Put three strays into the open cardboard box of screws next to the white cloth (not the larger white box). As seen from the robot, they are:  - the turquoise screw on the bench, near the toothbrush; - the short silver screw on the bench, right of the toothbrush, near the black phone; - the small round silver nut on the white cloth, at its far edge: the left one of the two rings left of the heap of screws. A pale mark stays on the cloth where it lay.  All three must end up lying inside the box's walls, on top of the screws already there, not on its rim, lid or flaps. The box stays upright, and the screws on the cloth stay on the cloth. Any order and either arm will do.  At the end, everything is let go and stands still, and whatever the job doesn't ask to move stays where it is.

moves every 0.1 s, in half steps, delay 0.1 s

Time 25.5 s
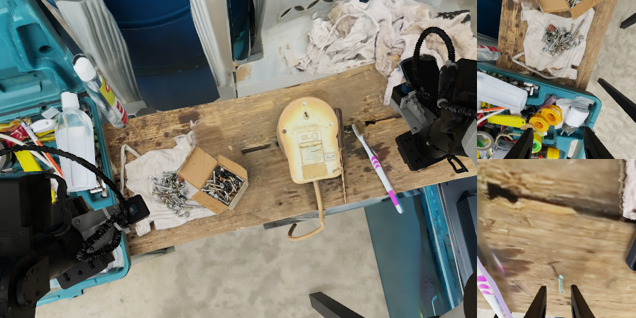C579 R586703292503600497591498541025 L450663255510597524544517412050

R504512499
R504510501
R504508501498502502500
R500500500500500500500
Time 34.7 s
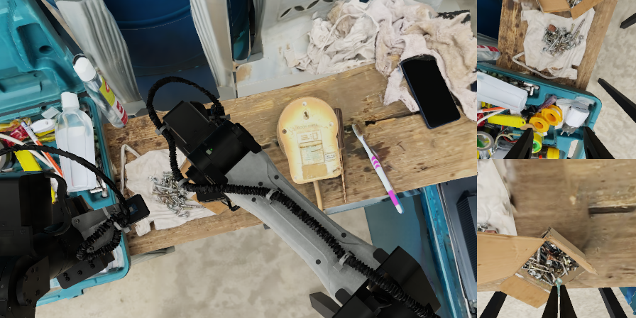C579 R500692275503600496598498520003 L450663255510597524545517412050

R497528505
R494522507
R495516505
R495512505
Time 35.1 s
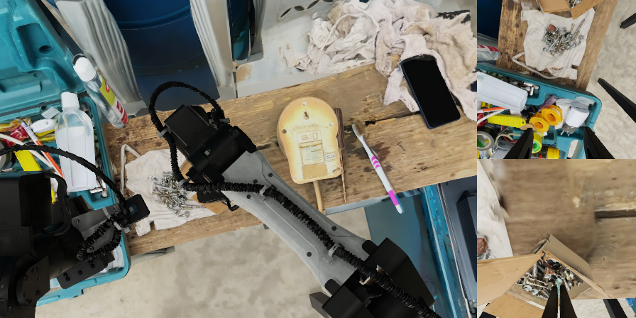C579 R500697275503600495598498520003 L450663255510597524545517412050

R497506503500500502514
R497502503500500502509
hold
hold
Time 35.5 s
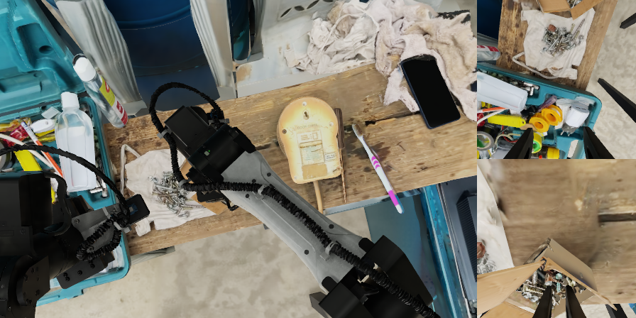C579 R499698275503600495598498520012 L450663255510597524545517412050

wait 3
R500478502
R500456502
R514416511
R526382520502502500500
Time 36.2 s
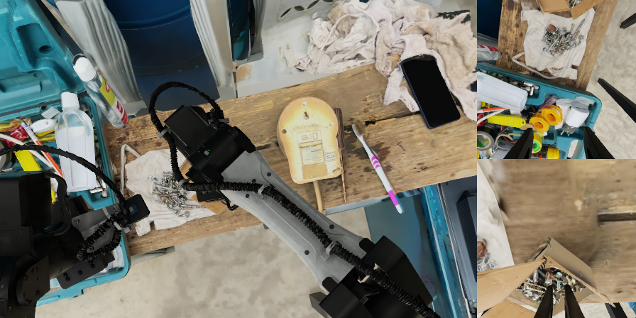C579 R499696276503600496598498520012 L450663255510597524545517412050

R553392528
R581416534500504498500
R593436533
R592440537
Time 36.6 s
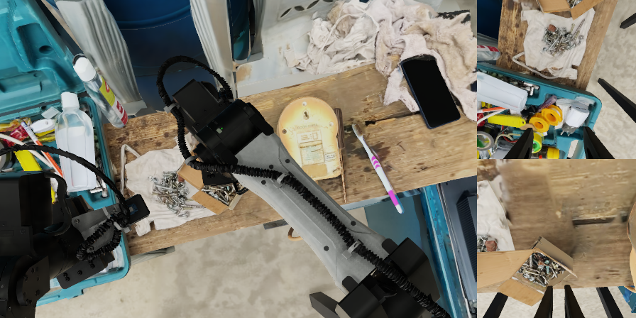C579 R504687281503600495599498516012 L450663255510597524545517412050

R586440539505496503500
R581442540507496504500
R581446540507496504506
R583450541507494504506
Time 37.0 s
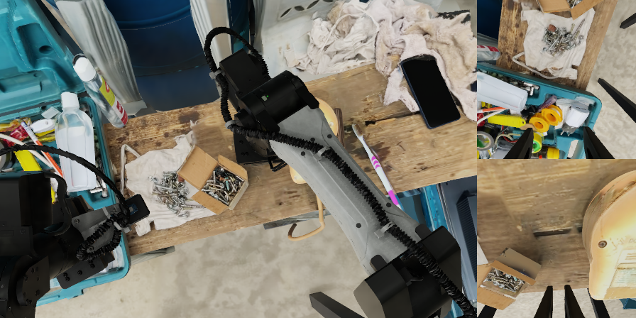C579 R517686289504600494599497513013 L450663255510597524545517412050

R581452540509494504500
R583452543510494502500
R582452547510494502500
R578452548510494502500
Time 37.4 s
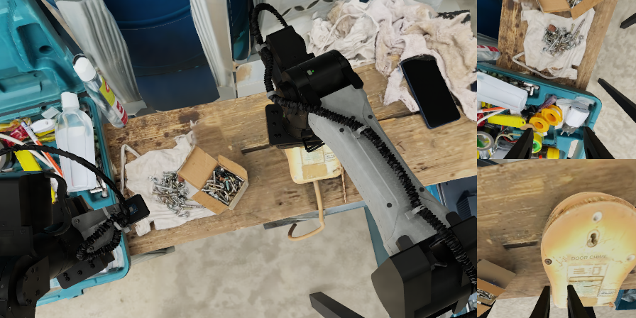C579 R531686296503600494599498512018 L450663255510597524545517412050

R579454550510494502500
R581464549508494502500
R581476542504494499500
R581484542500496498500
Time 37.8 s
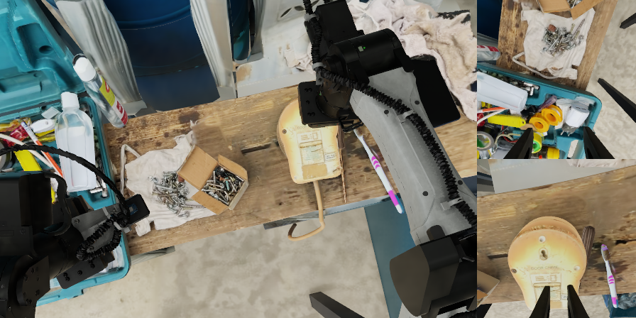C579 R542681304501600499599499510018 L450663255510597524545517412050

R581488542
R579488542
R583488541500496498500
R584488539
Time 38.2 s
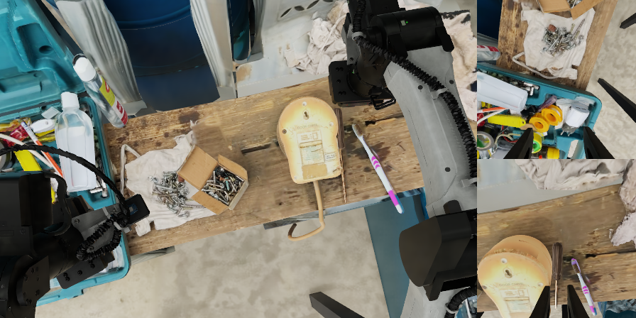C579 R554682313501600500600499509018 L450663255510597524545517412050

R580490536502496498500
R574510535
R566526527
R556534525498496500500
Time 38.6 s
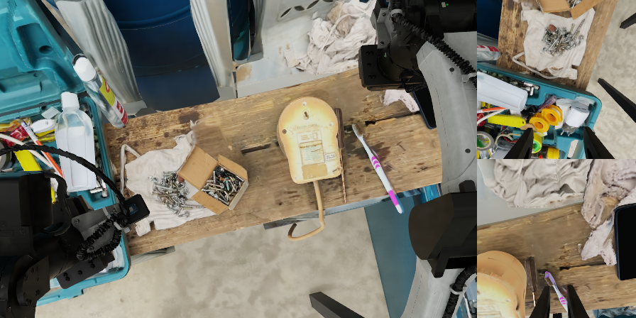C579 R567685320502600501600498507018 L450663255510597524545517412050

R540524523
R526518522506496499500
R516514520508496500500
R513518517508496500500
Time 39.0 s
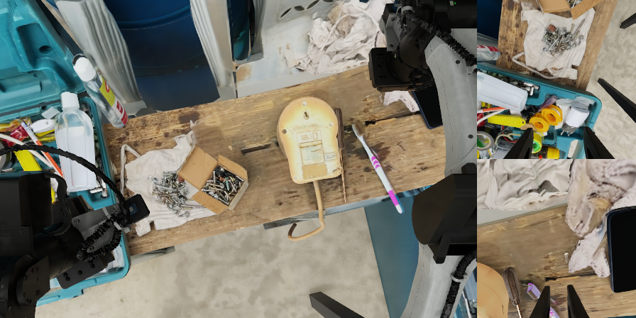C579 R571690321502600498600498507018 L450663255510597524545517412050

R514520511506498499500
R514516509
R514510511506500499500
R514506511508500500500
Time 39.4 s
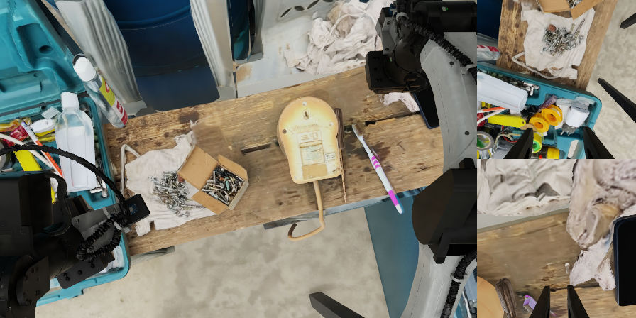C579 R571695322502600498600498508018 L450663255510597524545517412050

R514508509506500499500
R515508507506502499500
R514498509508502500500
R515494507506502499500
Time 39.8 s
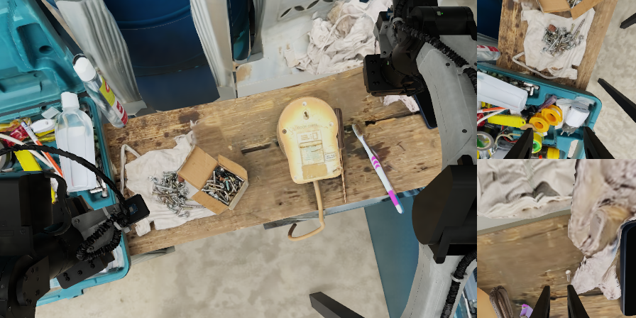C579 R571699322502600498600498508018 L450663255510597524545517412050

R514486509506500499500
R512482509506500499500
R513482507506500499500
R513482507506502499500
R513482507506502499500
R513480507506502499500
R513482507506500499500
R513482505
R513482505
R513482505
R513480505
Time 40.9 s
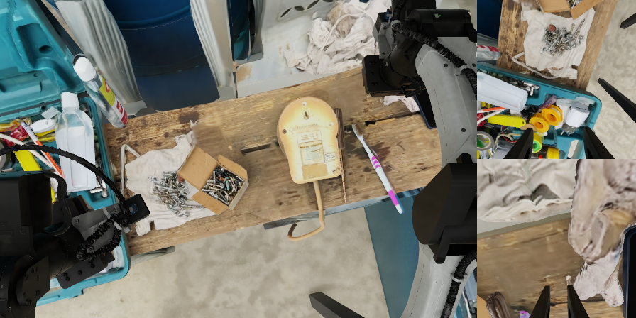C579 R571700322502600499600498508018 L450663255510597524545517412050

R513480505
R513480505
R513480505
R513480505
R511480505
R509480504
R509480504
R507482504
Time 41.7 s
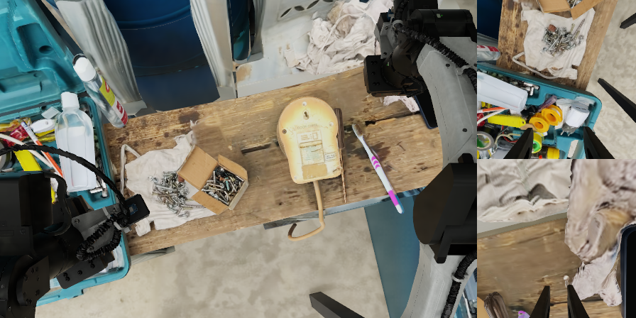C579 R572700322502600499600498507018 L450663255510597524545517412050

R505482503
R503482503
R503482503
R503482503
R502482502
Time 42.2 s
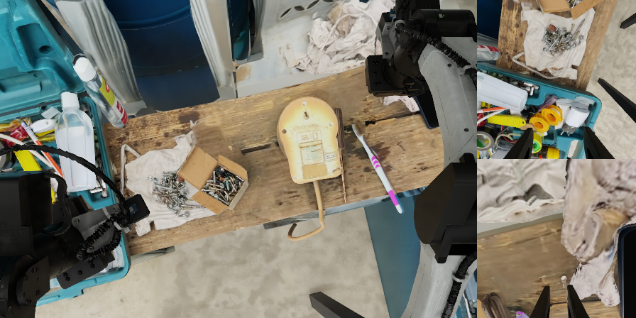C579 R573700322502600499600498507018 L450663255510597524545517412050

R502488502
R502494500502500500500
R500498500500500500507
R500502500498500500507
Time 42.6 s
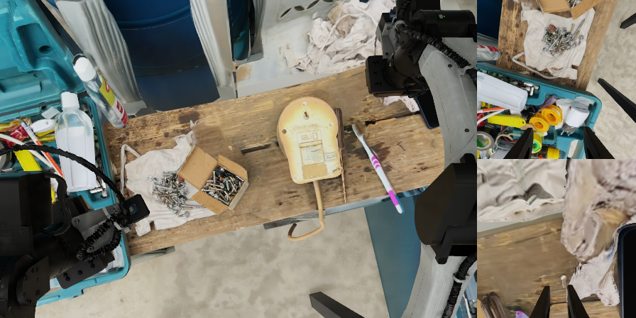C579 R573700322502600499600498507019 L450663255510597524545517412050

R500506500
R500512502498500500500
R500512502
R500518500496500501500
R500524498
R500524498
R500530498494500501500
R499534494492500500500
R499534494492500500500
R499540494490500500500
R500546492488500499500
R500546492488500499500
R499548494488500499500
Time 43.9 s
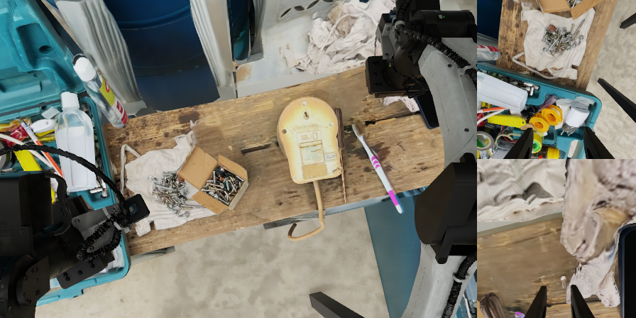C579 R573701322502600498600498507024 L450663255510597524545517412050

R499548494488500499500
R499544494490500500500
R499544494490500500500
R499546494490500500500
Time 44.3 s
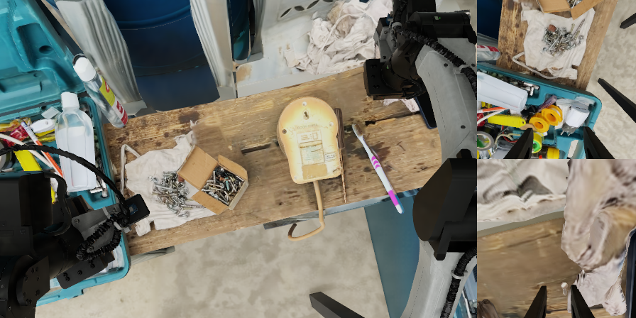C579 R573703321502600497600498507024 L450663255510597524545517412050

R499544494490500500500
R500550492487500501500
R498552491487500501500
R500548492488500499500
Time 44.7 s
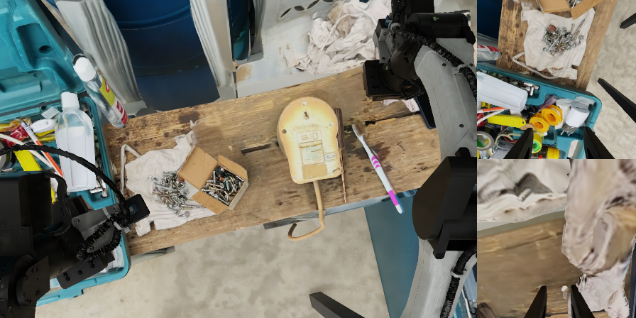C579 R573704321502600496600498507024 L450663255510597524545517412050

R500500500500500500500
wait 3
R500502500500500500495
R500502500500500500495
R500502500500500500494
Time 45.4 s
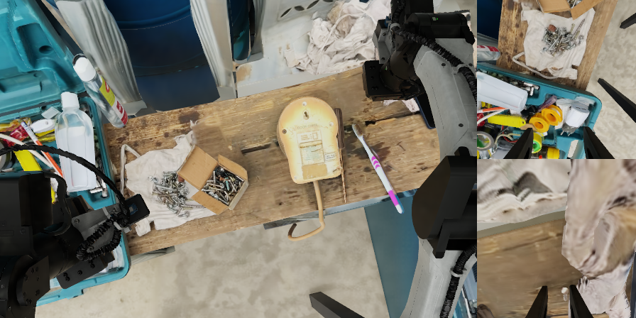C579 R573705321502600495600498507021 L450663255510597524545517412050

R500502498498500500494
R500502498498500500494
R500502498498500500495
R498502498498500500495
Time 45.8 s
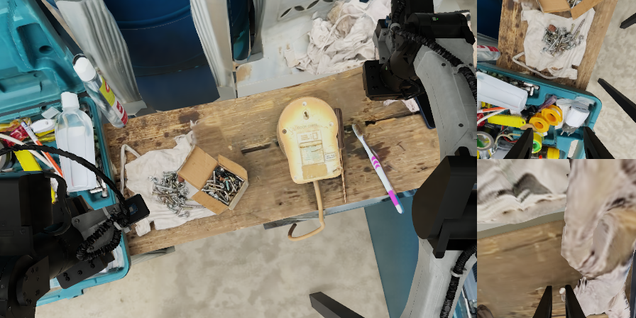C579 R573705321502600496600498507012 L450663255510597524545517412050

R498502498498500500495
R498502498498500500495
R498502498498500500495
hold
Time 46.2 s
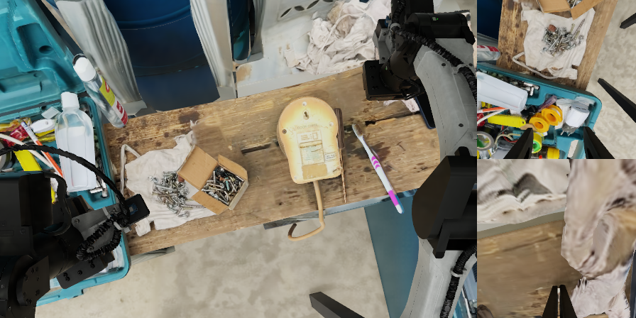C579 R573705321502600496600498507003 L450663255510597524545517412050

hold
hold
R498502498500500502507
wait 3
R500480498
R500458498
R497416497502500500500
R496376501508500500500
R471366483508500500500
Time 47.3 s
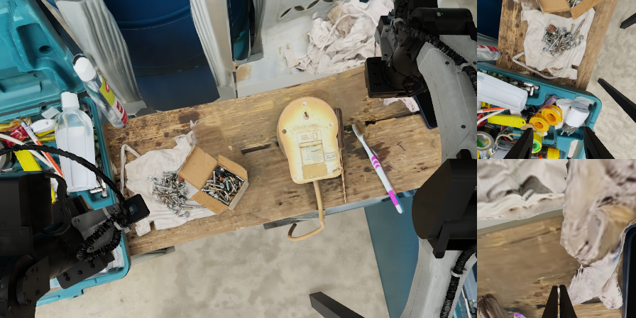C579 R573698322502600497600498507003 L450663255510597524545517412050

R447368462
R426398445498500500500
R410428445496500501500
R410456445492502500500
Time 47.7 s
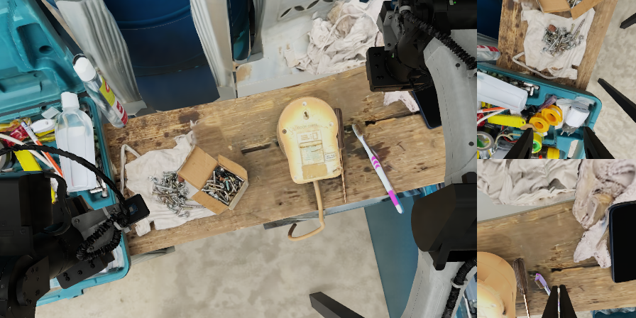C579 R566684318502600499600498509003 L450663255510597524545517412050

R419478441490506500500
R424486438492508500500
R423484440496508499500
R419478449502508500500
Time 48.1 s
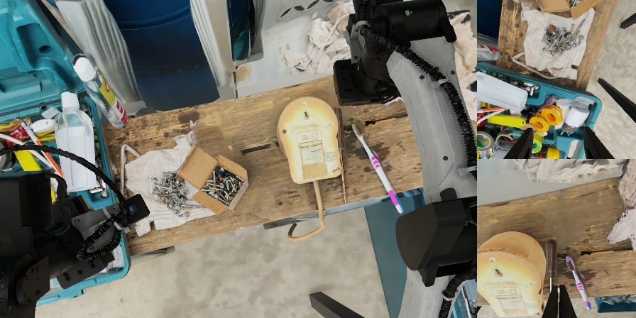C579 R553683310503600493599498510003 L450663255510597524545517412050

R415476459508508502500
R416480463508508502500
R418484463508508502500
R416484463508508502500
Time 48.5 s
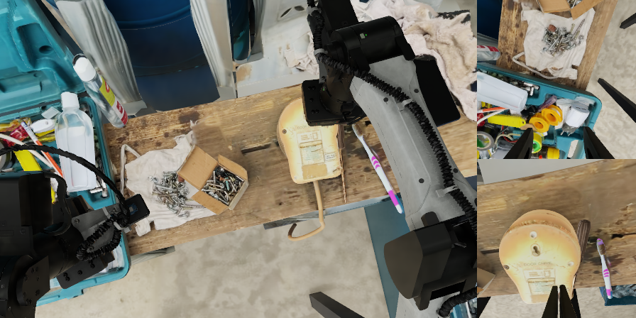C579 R541682302504600491599497511003 L450663255510597524545517412050

R418484462508508502500
R416482461507508504500
R416482461507508504500
R421484460507510504500
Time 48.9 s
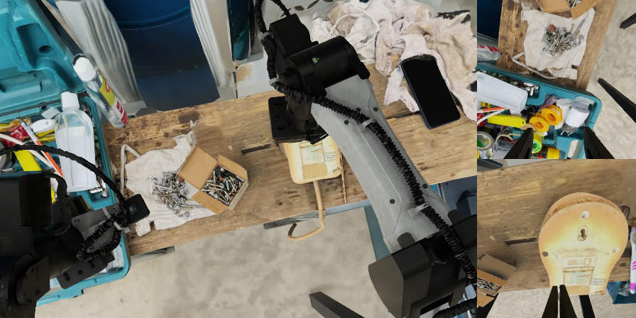C579 R526681294504600492599497511003 L450663255510597524545517412050

R419486458507510504500
R418484455505510503500
R417484459505508503500
R417488459505508503500
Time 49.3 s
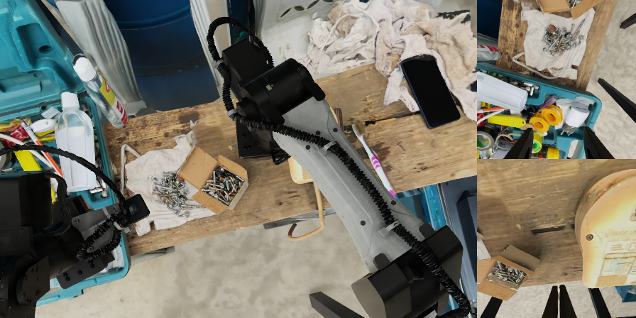C579 R514682286505600492599496511003 L450663255510597524545517412050

R418492462505508503500
R425496467505510505500
R439500478503510503500
R454514488503508503500
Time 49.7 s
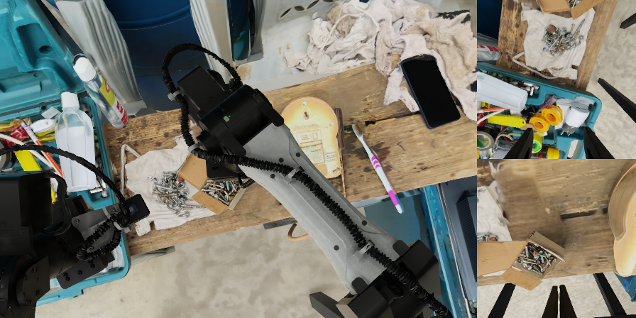C579 R504681280504600494599496511003 L450663255510597524545517412050

R462524496503508503500
R466536495500506502500
R469542491
R476544489
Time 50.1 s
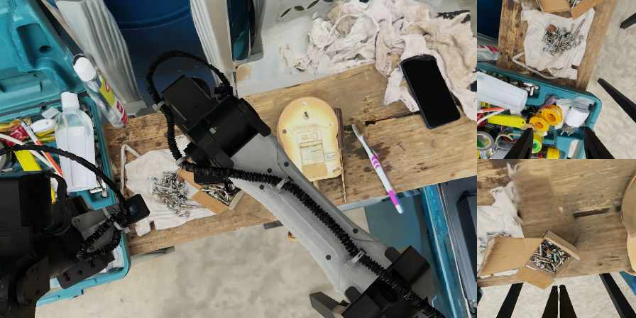C579 R500681279502600496600499509003 L450663255510597524545517412050

R480546489
R485546493
R485546495
R487546495
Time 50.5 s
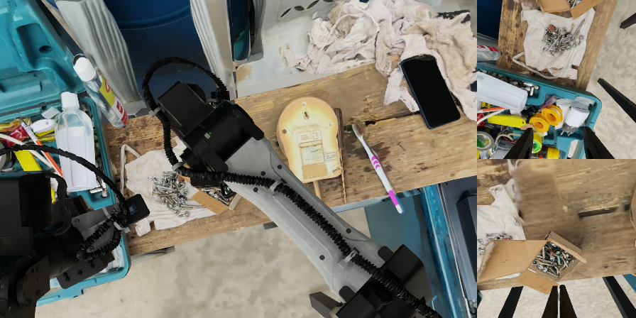C579 R499684278502600496600498508003 L450663255510597524545517412050

R487542495
R487538495
R487532495
R487530493
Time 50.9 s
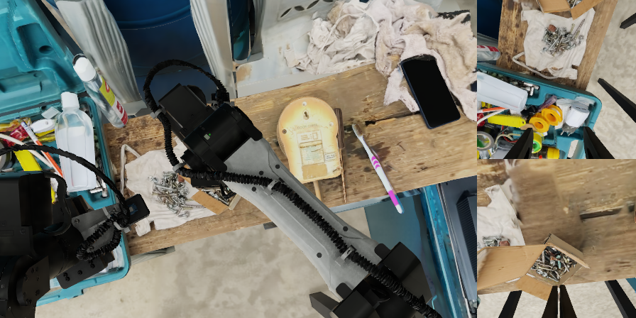C579 R499686279502600496600499508003 L450663255510597524545517412050

R490530492
R490528492
R490528492495502497500
R490528492
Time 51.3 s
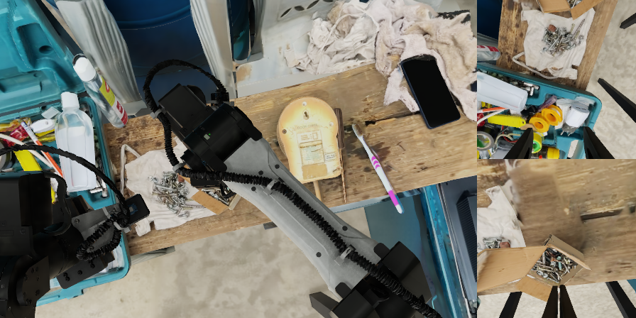C579 R498686279502600496600499508003 L450663255510597524545517412050

R490528492
R490526492
R490526492
R490526492
R490526492
R490526492
R490526492
R491522494
R493512496
R496504499
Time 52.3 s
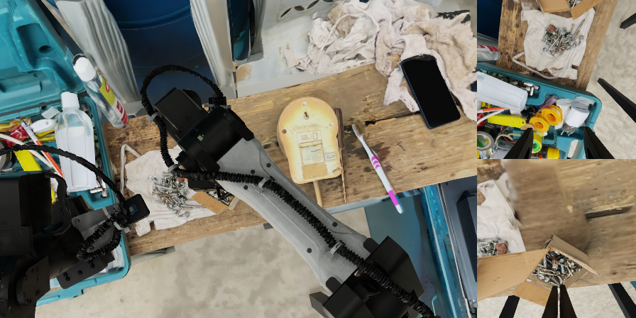C579 R497689278503600494600497508003 L450663255510597524545517412050

hold
hold
R500510498
R503522497
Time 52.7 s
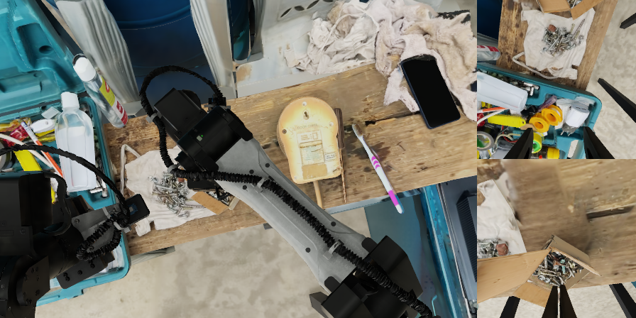C579 R497689278503600494600498507003 L450663255510597524545517412050

R503530497
R500530498
R497522503
R497520503
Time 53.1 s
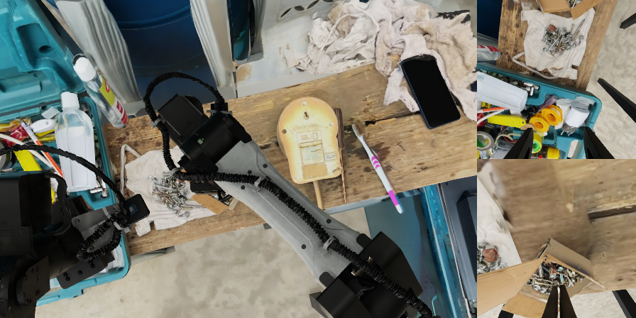C579 R498695277504600493600497507003 L450663255510597524545517412050

R495514503
R495510503
R498506502502500502514
R500504500502500500509
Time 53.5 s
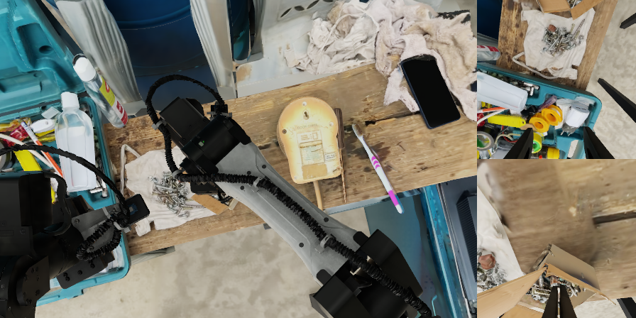C579 R498697277503600494600497507005 L450663255510597524545517412050

hold
hold
hold
hold
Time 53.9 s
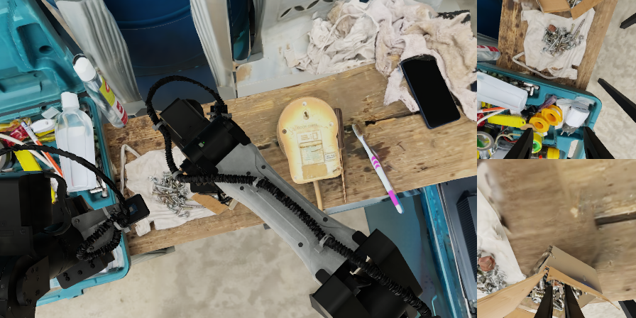C579 R498697277503600494600498507012 L450663255510597524545517412050

hold
R500472500
R500448500
R518406500506500501500
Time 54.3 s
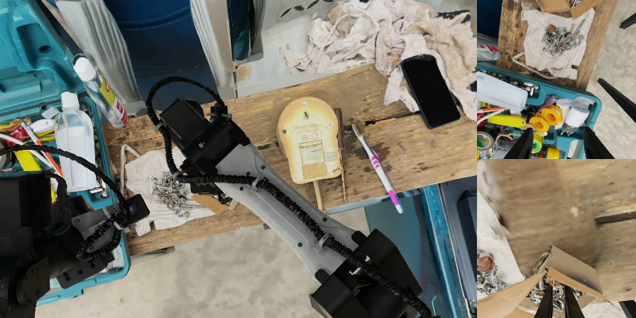C579 R498697277503600494600497507012 L450663255510597524545517412050

R537368500510498502500
R564370496512498503509
R582374498516496503509
R600396502518496502505
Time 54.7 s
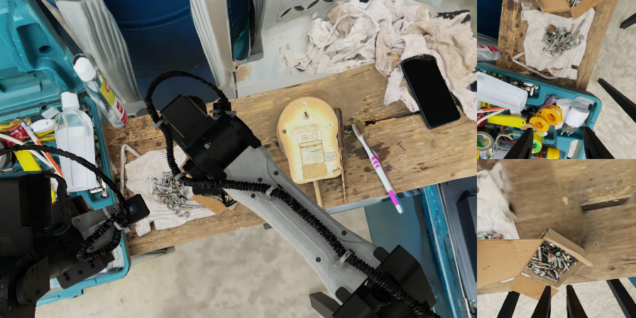C579 R501683276500600497600501507021 L450663255510597524545517412050

R588436499511496496500
R588452499510494494510
R588456501511492494510
R602448500515492495506
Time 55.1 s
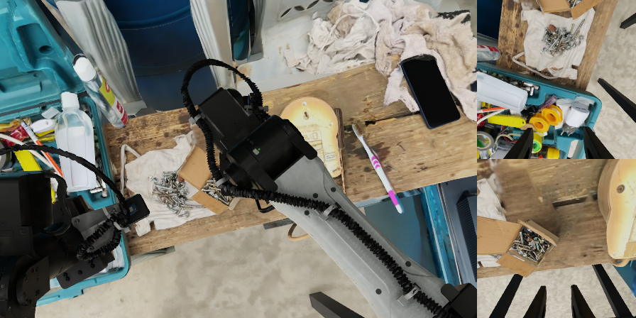C579 R511677275499600500600501507028 L450663255510597524545517412050

R583444506519492498500
R578442509520492500510
R574450508518492500510
R576456507517492498505
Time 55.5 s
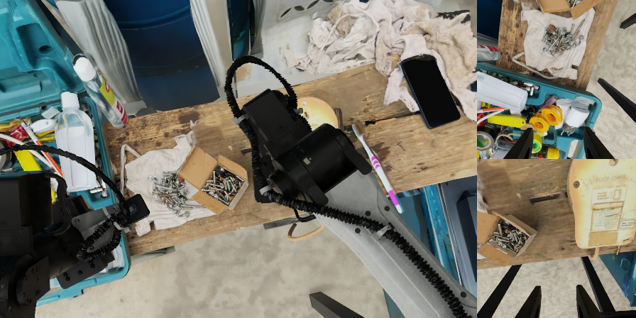C579 R524672273499600504600501509040 L450663255510597524545517412050

R570456509517494498500
R558458509517492498500
R550464507517492498510
R545468508515494497510
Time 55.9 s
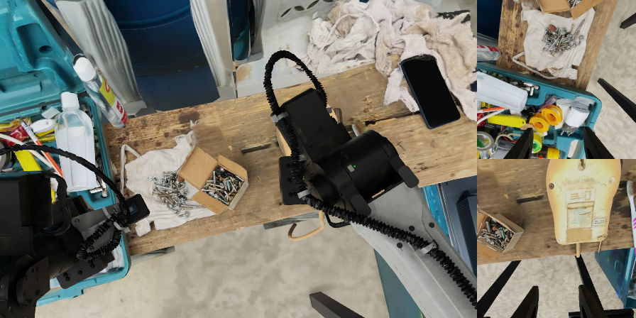C579 R531669273498600507600501510042 L450663255510597524545517412050

R541470507515494497506
R539470509515496497500
R538470506515496497500
R537470510517496498500
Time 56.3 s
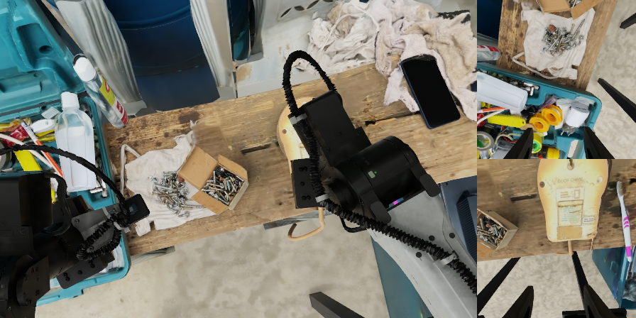C579 R535667273498600508599501511050 L450663255510597524545517412050

R537470510517496498500
R530472511515496499500
R524474513515496499500
R518476512513498499500
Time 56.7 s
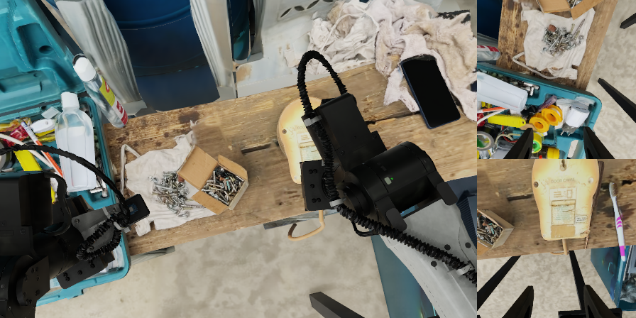C579 R538666272498599510599501512050 L450663255510597524545517412050

R516478512513498499500
R516478512513498499500
R516478512513498499500
R516478512513498499500
R516478510513498499500
R516478510513498499500
R514480509511500498500
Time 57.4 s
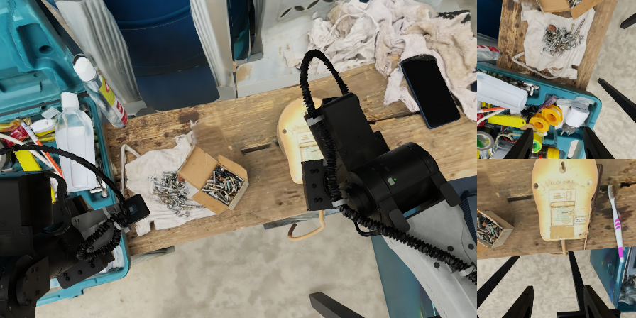C579 R538665273498599512599501513050 L450663255510597524545517412050

R512484509509500498500
R512486509509500498500
R512486509509500498500
R512486509509500498500
R512486509509500498500
R512486509509500498500
